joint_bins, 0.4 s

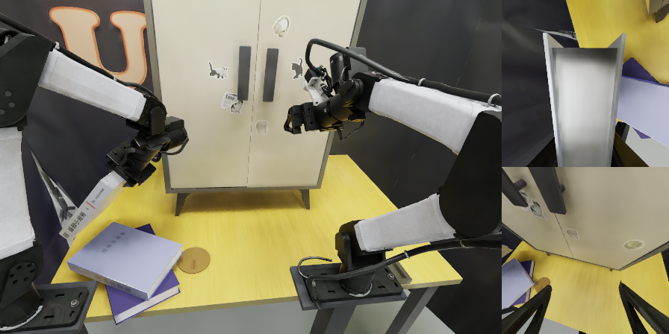R joints 5 54 52 -35 -8 -5, 302 -259 426, 78 21 -59, 26 -97 -1, 91. L joints -39 102 68 -61 -40 -17, 296 210 275, 36 54 -76, -28 -72 -64, 36. Camera -321 -18 683, 84 -15 -52, -14 -99 7

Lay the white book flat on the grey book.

128 128 128 128 128 128 255 84 160 127 77 108 59 0
